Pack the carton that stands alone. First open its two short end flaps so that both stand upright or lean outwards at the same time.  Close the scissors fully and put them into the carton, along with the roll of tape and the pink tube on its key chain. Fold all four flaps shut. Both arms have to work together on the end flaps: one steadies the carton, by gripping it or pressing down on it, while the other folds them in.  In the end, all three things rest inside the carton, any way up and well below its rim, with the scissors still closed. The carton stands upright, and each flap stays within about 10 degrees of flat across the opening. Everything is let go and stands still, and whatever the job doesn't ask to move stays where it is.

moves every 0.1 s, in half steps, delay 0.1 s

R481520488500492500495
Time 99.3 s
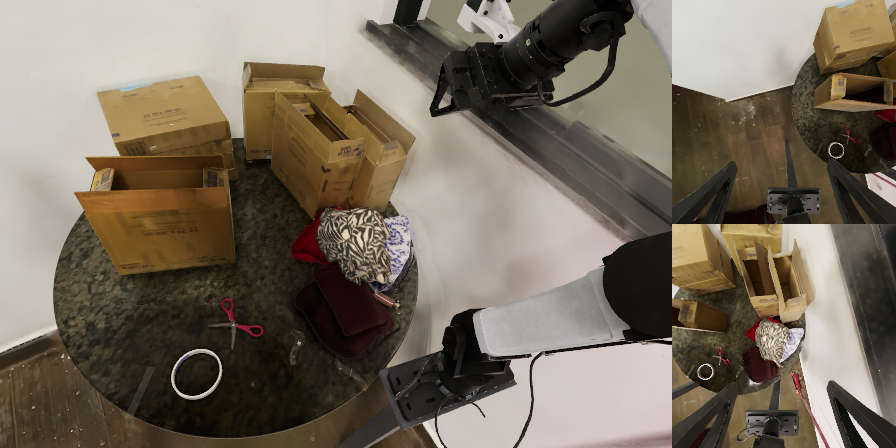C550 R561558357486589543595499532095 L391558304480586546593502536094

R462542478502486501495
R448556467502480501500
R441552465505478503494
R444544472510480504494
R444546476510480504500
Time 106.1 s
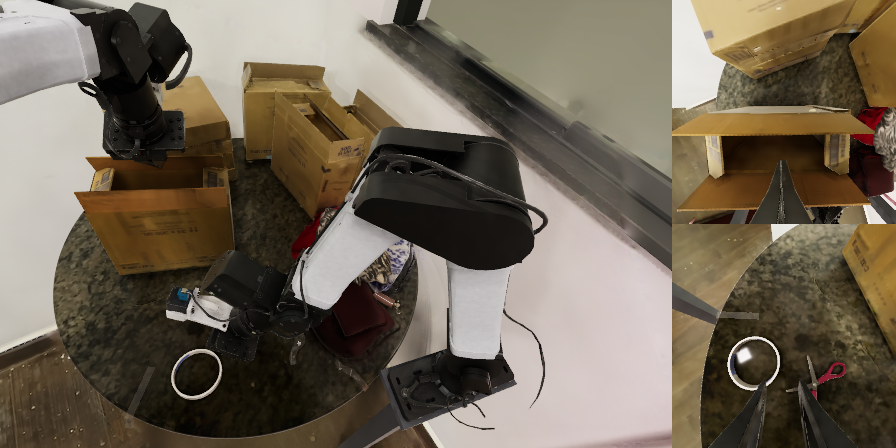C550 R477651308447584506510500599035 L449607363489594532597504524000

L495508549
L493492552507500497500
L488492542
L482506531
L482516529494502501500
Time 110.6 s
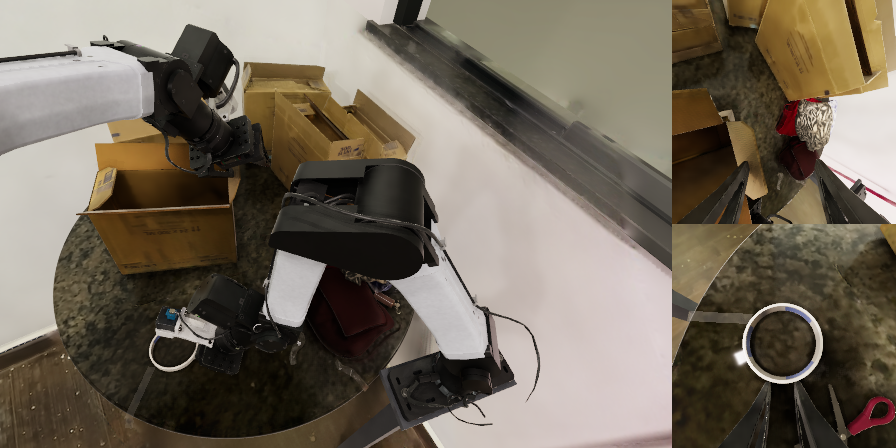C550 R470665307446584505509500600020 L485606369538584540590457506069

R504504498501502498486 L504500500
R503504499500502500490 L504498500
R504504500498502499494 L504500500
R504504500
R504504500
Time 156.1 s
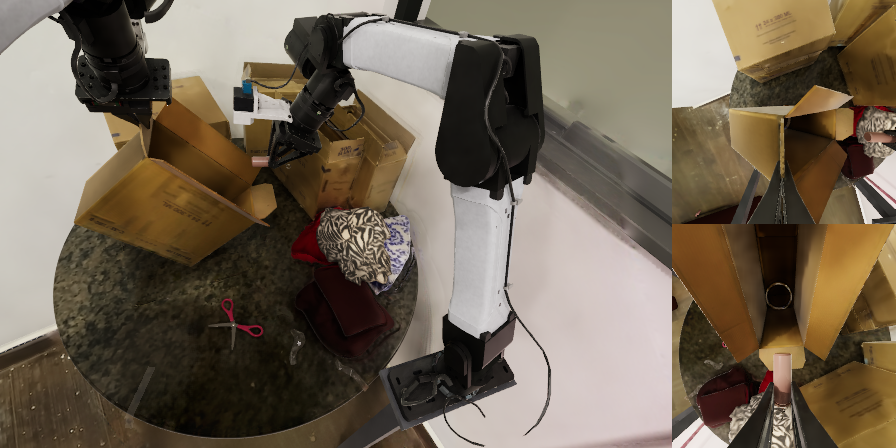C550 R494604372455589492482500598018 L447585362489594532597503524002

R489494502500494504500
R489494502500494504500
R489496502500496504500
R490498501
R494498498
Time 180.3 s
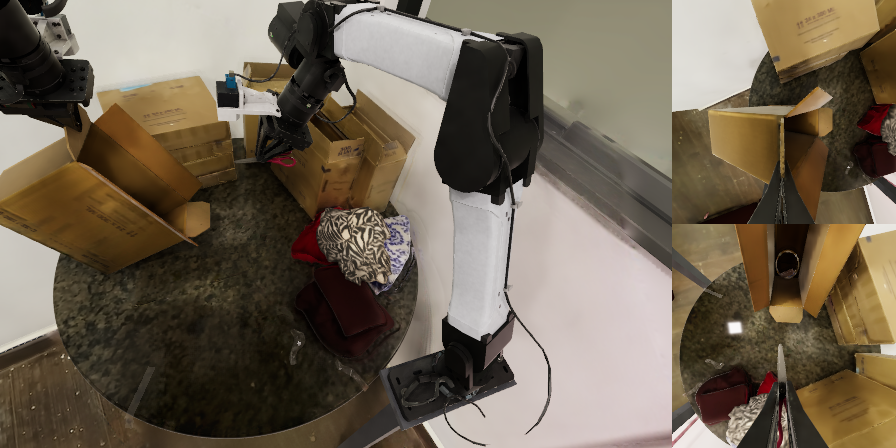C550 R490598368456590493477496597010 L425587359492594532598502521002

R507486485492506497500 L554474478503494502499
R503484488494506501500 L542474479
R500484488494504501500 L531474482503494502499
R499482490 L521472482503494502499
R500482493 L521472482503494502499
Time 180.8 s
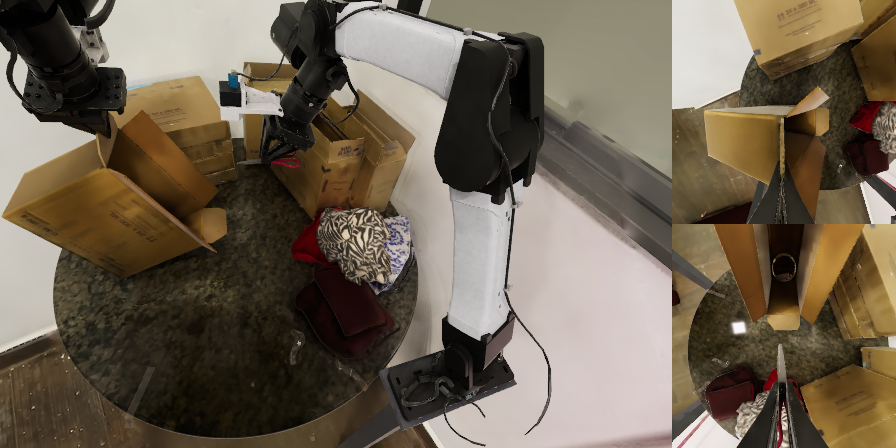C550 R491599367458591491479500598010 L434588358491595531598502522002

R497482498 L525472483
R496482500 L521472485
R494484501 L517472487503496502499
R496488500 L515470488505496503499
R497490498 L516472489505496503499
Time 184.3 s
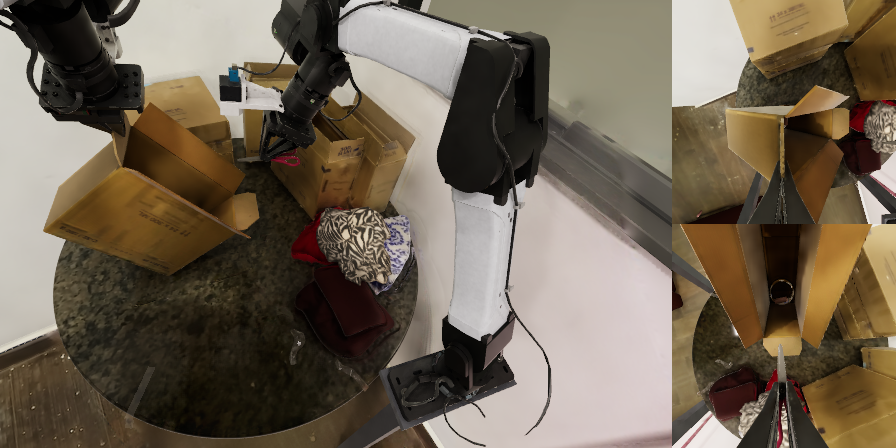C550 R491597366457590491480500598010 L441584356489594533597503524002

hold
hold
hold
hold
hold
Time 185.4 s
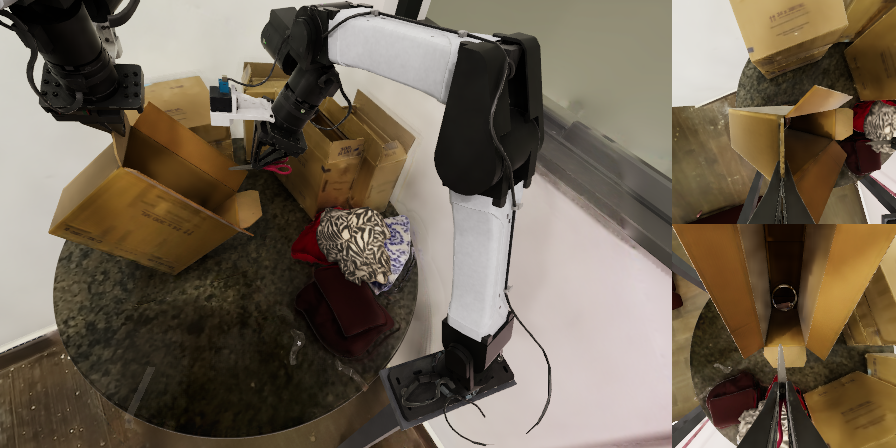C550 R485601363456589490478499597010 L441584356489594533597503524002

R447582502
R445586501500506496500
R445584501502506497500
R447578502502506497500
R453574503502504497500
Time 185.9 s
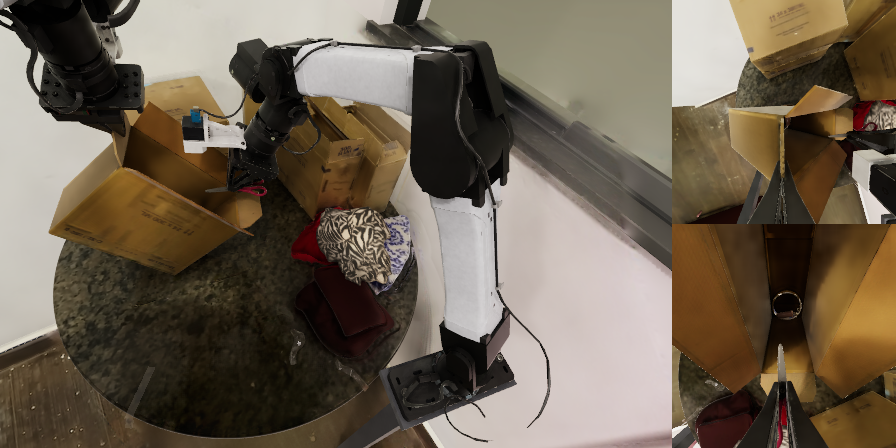C550 R475614360456589489478501597010 L441584356490594533597502523002

R461568506502504497500
R468560506502506497500
R472552506502504497500
R478548505503504495500
R482546505502504494500
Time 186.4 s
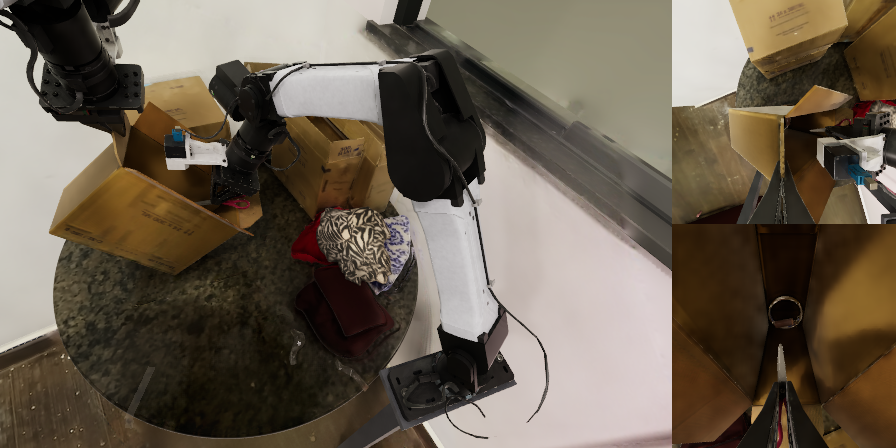C550 R469621360456589490478500598010 L441584356490594533597502523002

R485542505502504494500
R485540505500504496500
R485538505
R485538505
R488536504
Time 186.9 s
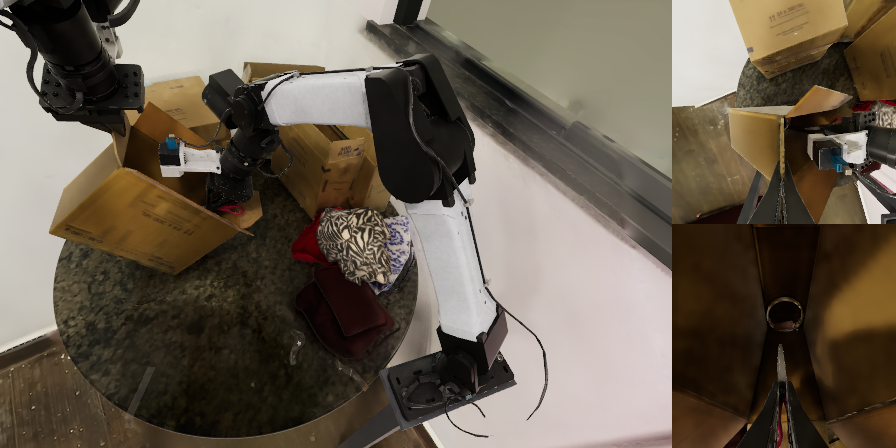C550 R467624359456589490479501598010 L441584356490594533597502523002

R491532504
R494528506502502494500
R496526507502502494517
R496526507502502494517
R496520507502502497511
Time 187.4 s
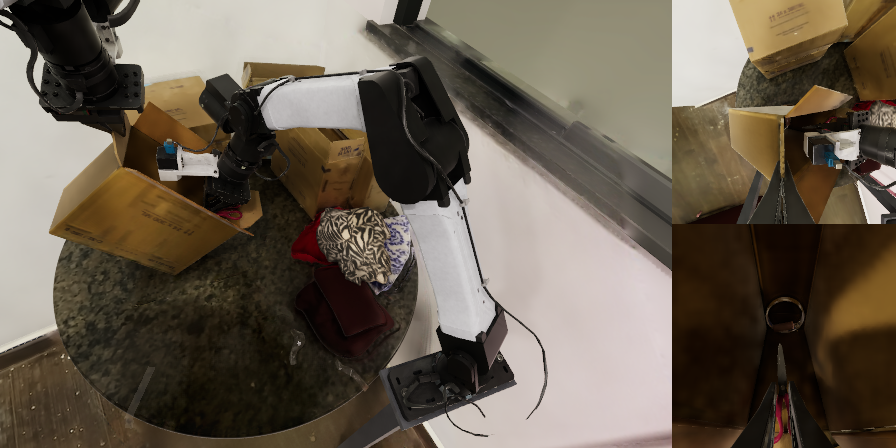C550 R466628359457590490479501598025 L441584356490594533597502523002

R496508507
R494496506
R495494504
R497496501
hold
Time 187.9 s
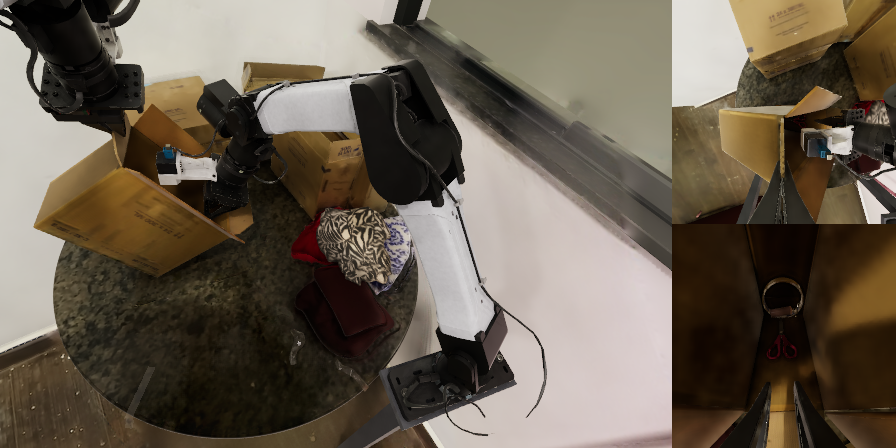C550 R466629360457590491480500598026 L441584356490594533597502523002

hold
hold
hold
hold
hold
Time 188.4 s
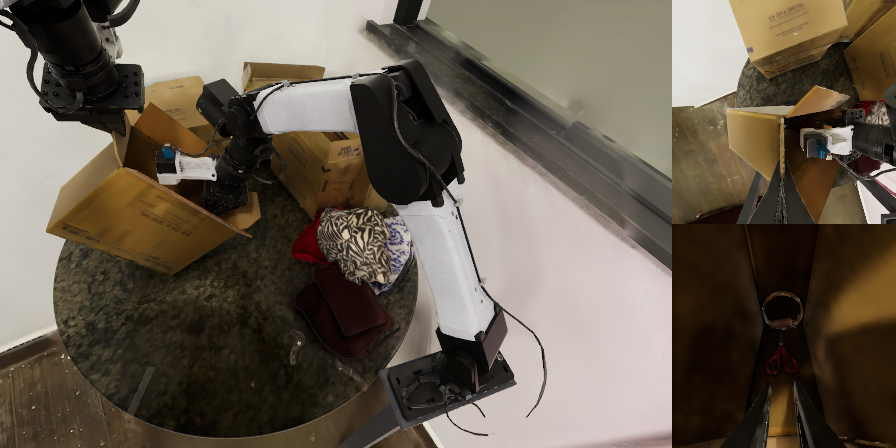C550 R466629360457590491480500598026 L441584356490594533597502523002

hold
hold
hold
hold
hold
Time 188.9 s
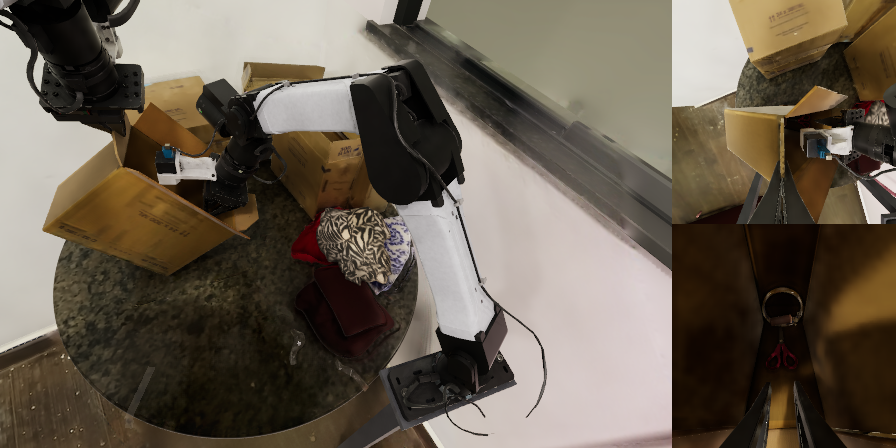C550 R466629360457590491480500598026 L441584356490594533597502523002

hold
R523478505
R544458509
R555444511
R564422515
R568408517
R563416509501496503500
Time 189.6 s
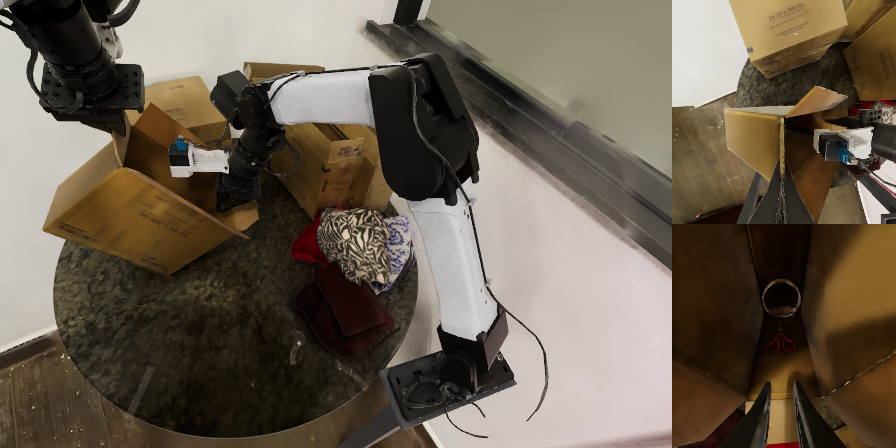C550 R474622363458590493482500598026 L441584356490594533597502523002

R564422503499494502500
R567426500497492501500
R564428500496492502500
R573432504500494504495 L524502496499502502499
R579434505500494507495 L549500493499506502499
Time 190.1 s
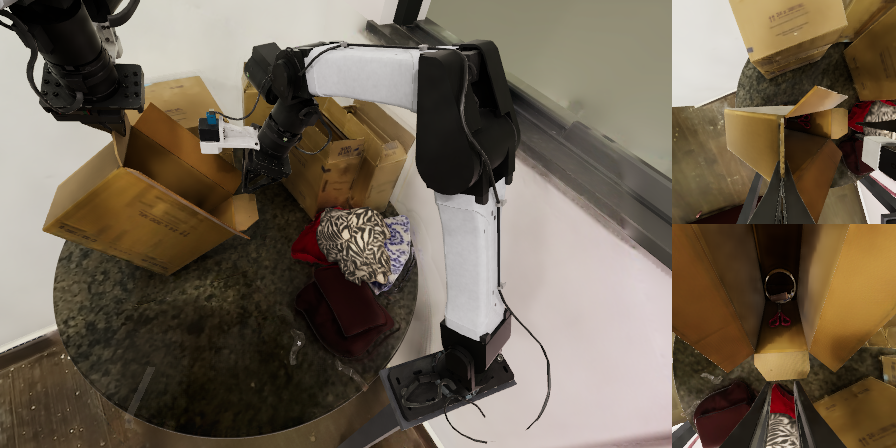C550 R485613365459591492482501598025 L441584356490594533597502523002

R582442502500494507495 L565500491499510502499
R588454499498494506491 L576502492498510499499
R588462496498492503492 L572506491497508501499
R584466494498492503500 L565512491494506501499
R586462495497492505495 L570518490493508503499
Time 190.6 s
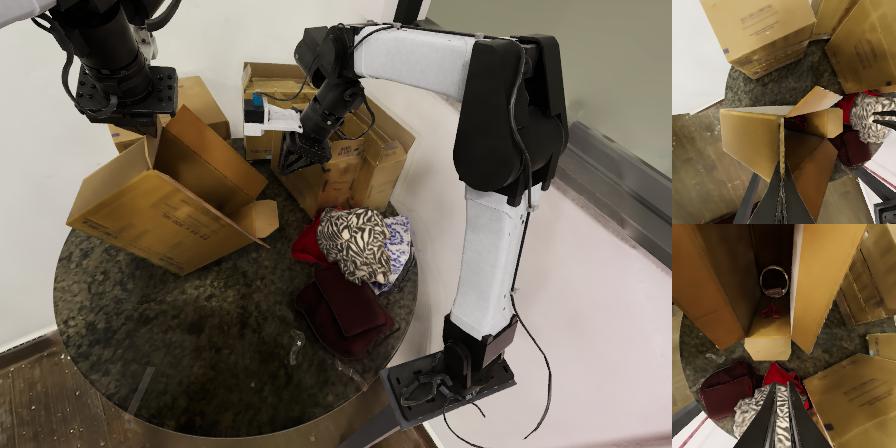C550 R502605370458591494483499599013 L456582354494593536599501515002

R587460493497490505495 L573520489493508503499
R576464492497490505500 L563520490493506503499
R547472485497490505500 L569518489495506504499
R520476480498490506500 L571518488494508506499
R502478478498492506500 L560518491494506506499
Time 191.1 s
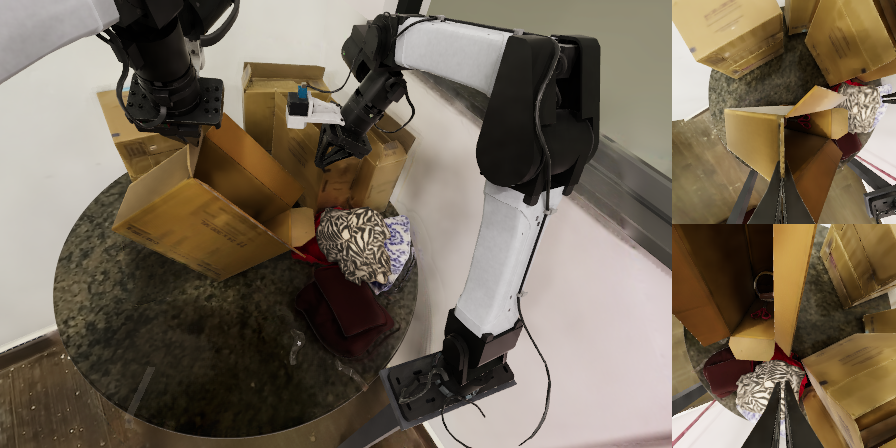C550 R516603372458591493483500598006 L471582352497593537600500507002

R501478479498494506500 L544524490494504506499
R501478479498496506500 L524530489491502506499
R501480479497496505500 L480536494494496506499
R501482484 L445544501494494506499
R501490491 L445540501494494506499
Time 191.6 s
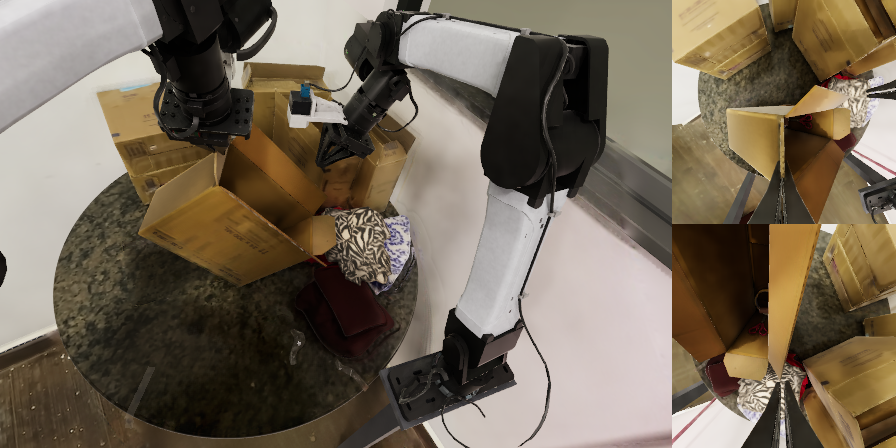C550 R515601370457590492481500598006 L476585351497594535600501504002

R500498496 L431518508502492501499
L426524512500494500499
L443522511
L443526516501496498499
L442528517504496498499
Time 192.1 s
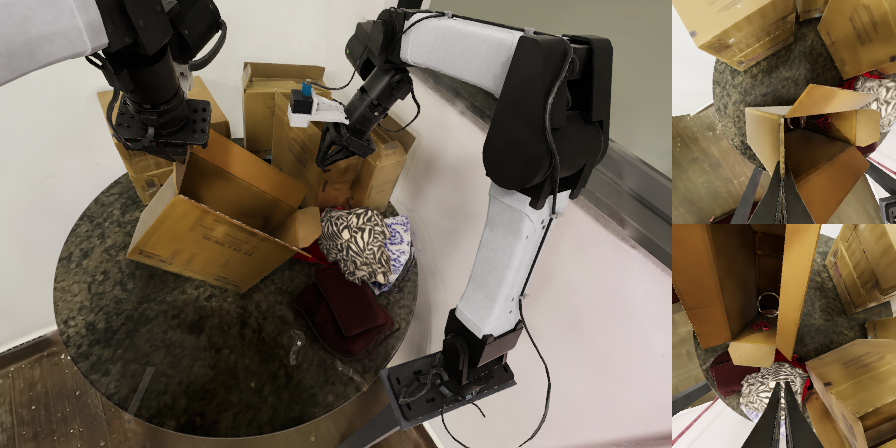C550 R515600369456589490480501598006 L460589350492594532599505510002

L456524517505498496499
L451528521505496496499
L446530525506496494499
L459524524506498494499
L452528524506496494499
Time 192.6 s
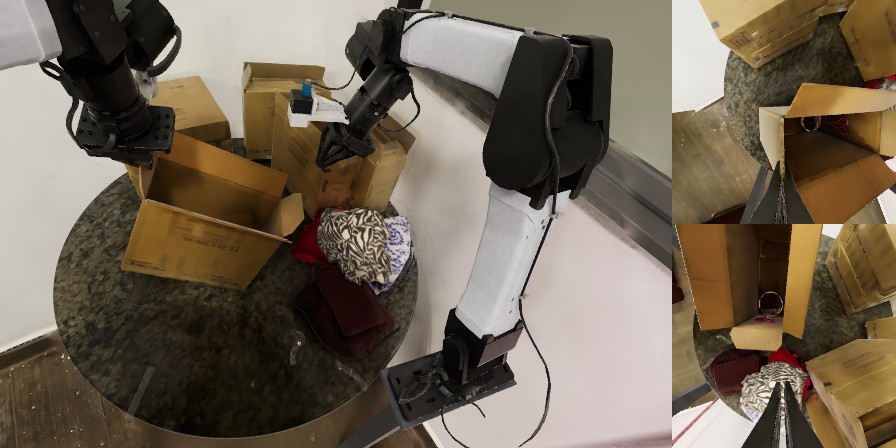C550 R515600369456589490480501598006 L447595350490595530599505514002

L447530523508496495499
L458526518508498495499
L451530518505496496499
L448528522508498495499
L459520519508498495499
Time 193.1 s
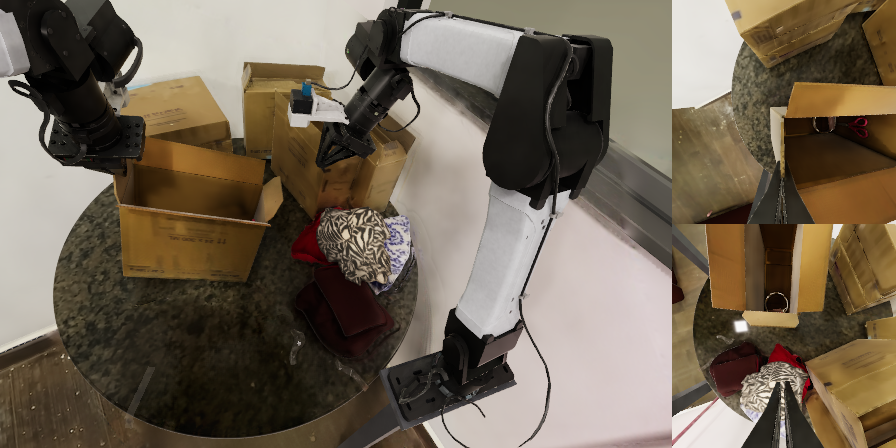C550 R515600369456589490480501598006 L437601352490595530598505518002

L456524517507496497499
L458522518507496497499
L455530514507496497499
L451536514504496498499
L454536513504496498499
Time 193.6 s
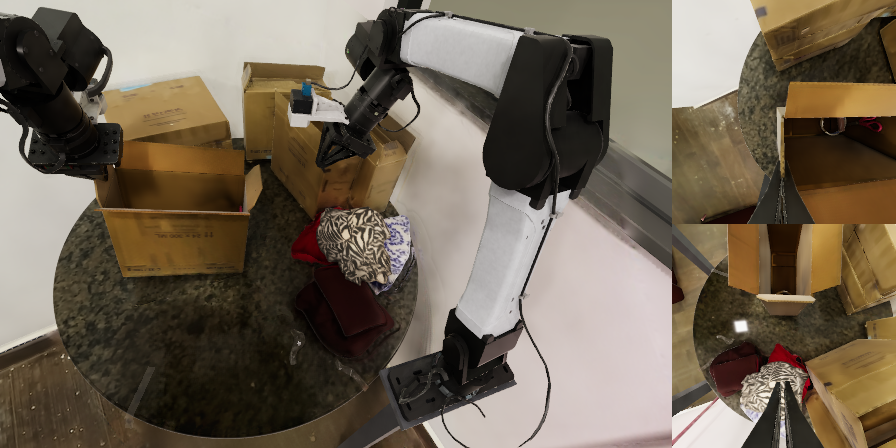C550 R515600369456589490480501598006 L427608354489595531597504522002

L456536517
L473530513
L485524509
L498520506501502498519
L501522503498500499519
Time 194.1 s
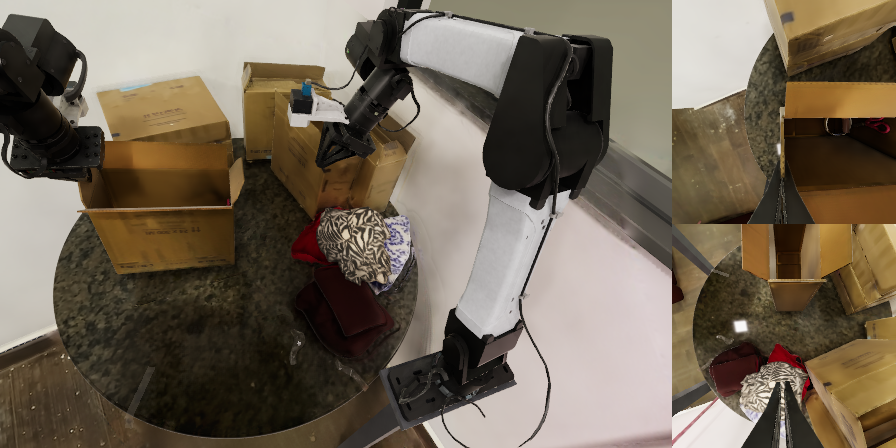C550 R515600369456589491480500598006 L421610356489593534597503524006

L500522500497500498513
L501520498
L502522494494500498500
L502522494494500498500
L500520493494500498500
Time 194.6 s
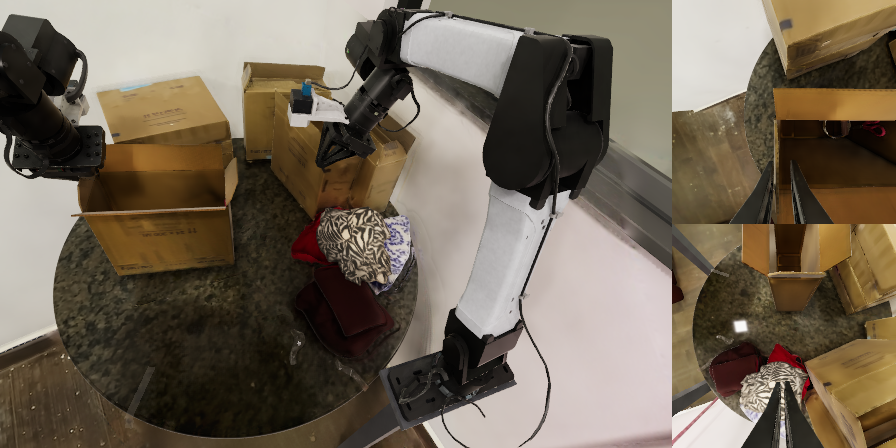C550 R515600369456589491480500598006 L421610357489593535597503524019

L500514496
L499506497
hold
L499514497488500497500
L500528496475500494500
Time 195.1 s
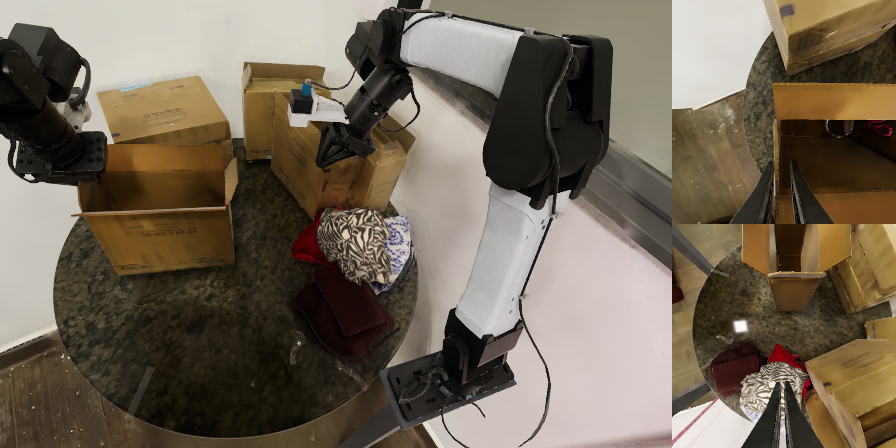C550 R515600369456589491480500598006 L421613356490594533597503524019

R507500504 L502538497467500493500
R511502509 L504538493462500493500
R483514508502500501495 L506518487473502495500
R452526508501498503495 L506502483482502495500
R455528507 L505490482490502496500
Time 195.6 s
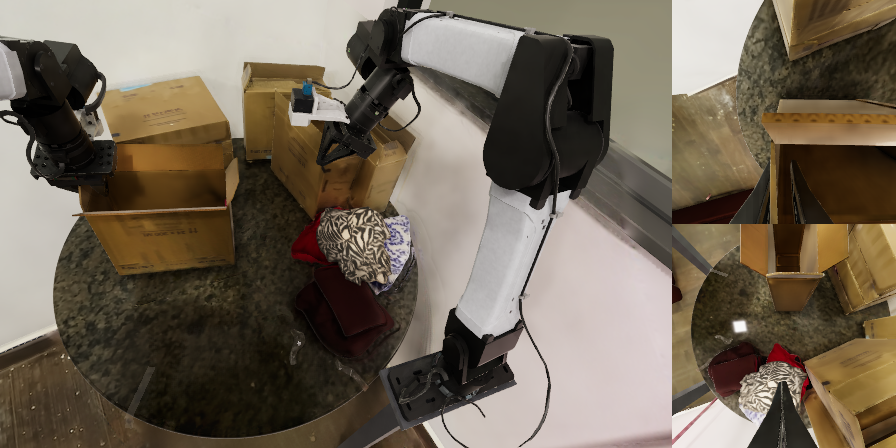C550 R514600371455589493480498598000 L421621357493599516597503524019

R440540505 L504484490497502498491
R432544507 L502486497498500499491
R426546508496504500505 L503484499500502500488
R441538508 L506486502500502500490
R451532509 L503490502501502498495
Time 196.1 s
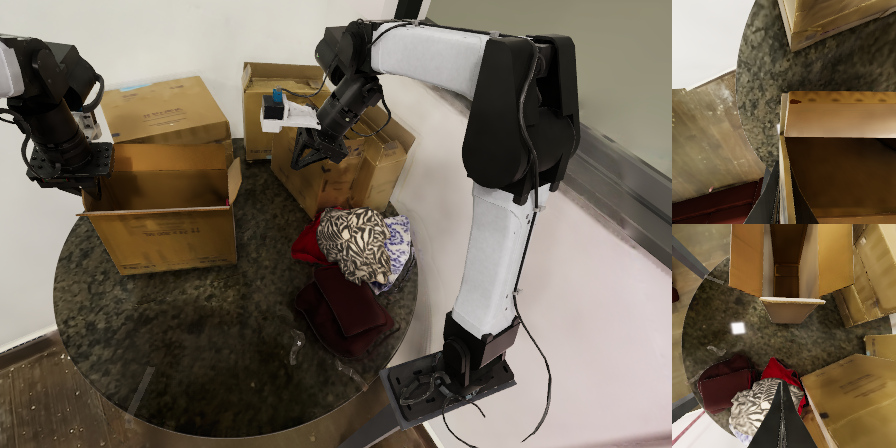C550 R502605370454588491477499597000 L421620355493599513597504524003

R459528512 L502492504
R462530511 L502494504
R464532505497502498500 L504494505
R469532504 L504496505
R474530507 L502496504
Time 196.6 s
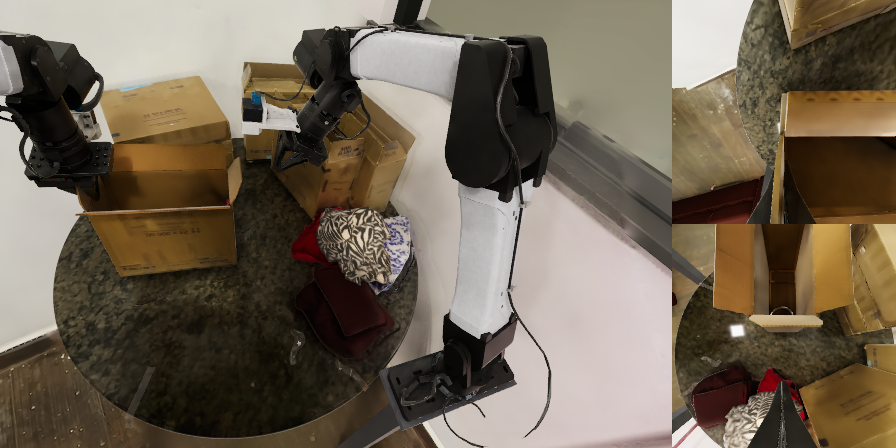C550 R496607370454588491479498598000 L421620355493599512597504523003

R477526507 L502496504
R478526505 L501496503
R478526505 L502496504
R479528503 L501496503
R486526503 L501496503
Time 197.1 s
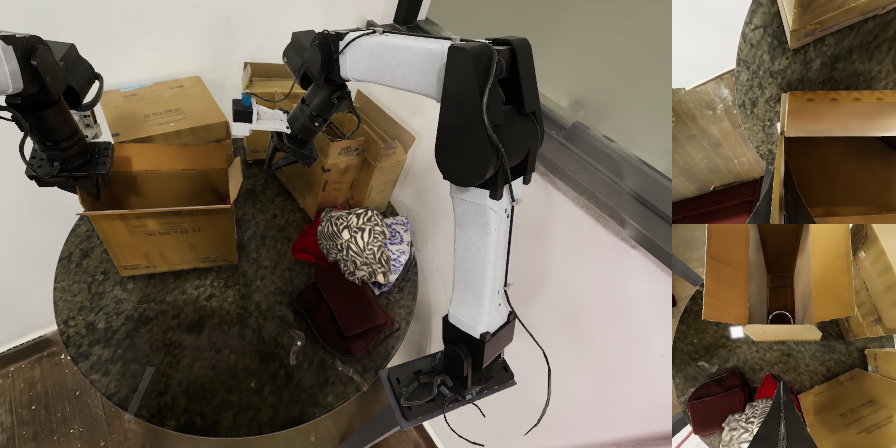C550 R492608371453588491479498598000 L421620355494599512597503523003

R491524504 L500498504
R495522504 L501498503
R495522504
R495522504
R495522504
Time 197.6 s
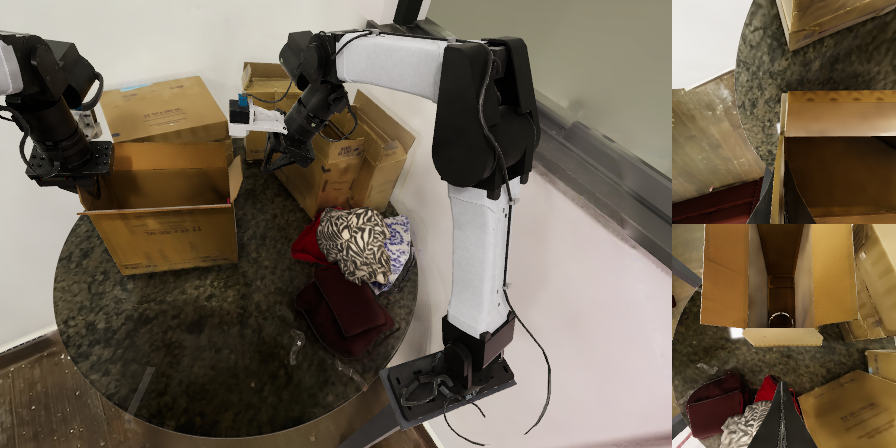C550 R491609371453588491479499598000 L421620355494599513597503523003

R496520502
R497512501
hold
hold
hold
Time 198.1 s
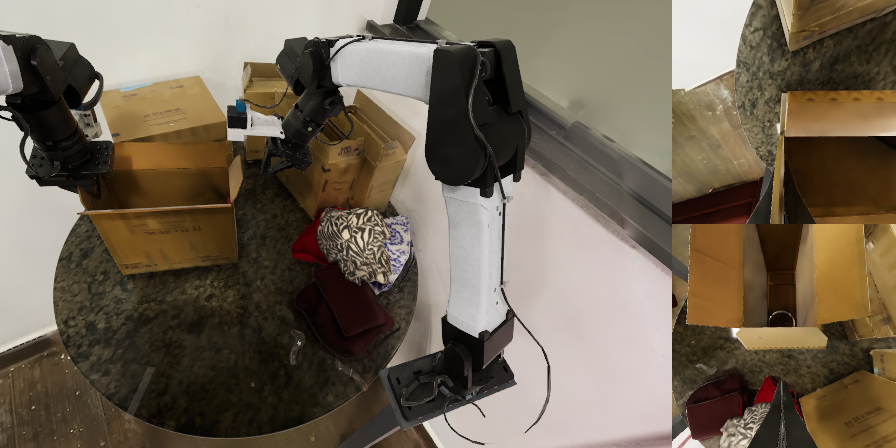C550 R491612371455589490480500598000 L421620355494599513597503523003

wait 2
R478508493499498502500 L500502500
R457516489499494502500 L500506500
R446512485 L500506500
R447506486 L501506498
R458490488 L500506496
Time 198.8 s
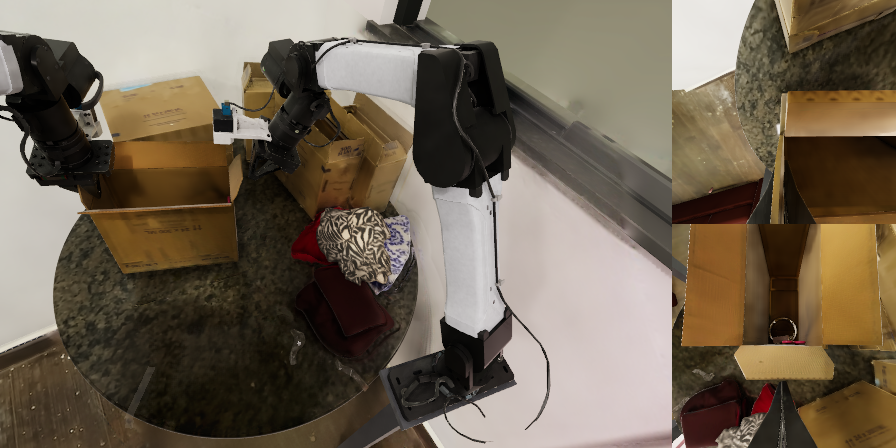C550 R483613369455588489476500597000 L421620356494599514597503523003

R465480495 L499508494
R465480492 L499506494
R465486488 L499506494
R466498483 L502506494
R469506482496502495500 L502506494
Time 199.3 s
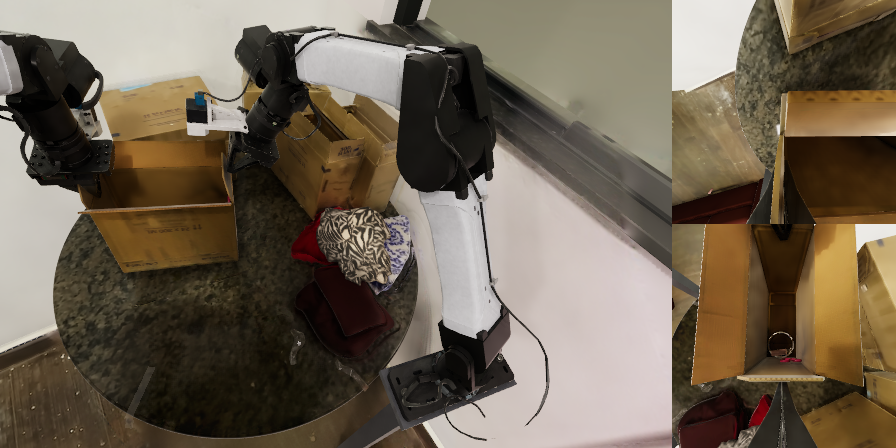C550 R474609368453588491476498597000 L421620356494599514597503523003

R474514486496504495500 L500506496
R476518489496504495500
R481522493
R483522497
R489524498
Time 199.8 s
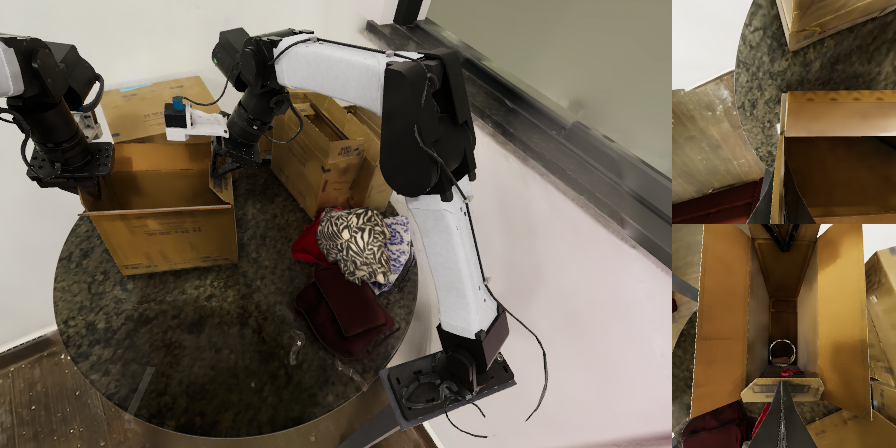C550 R469611366454588489477500597000 L421621355494599513597503523003

R494524501
R496522502
R500526500
R502534497
R505538496
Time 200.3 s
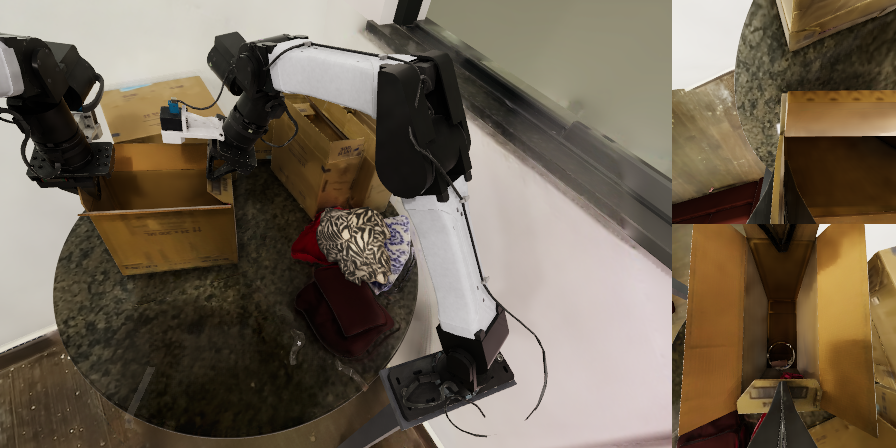C550 R467613366454588490478499597000 L421621355494599513597503523003

R506534494
R506526494
R506522494
R506518494
R506518494
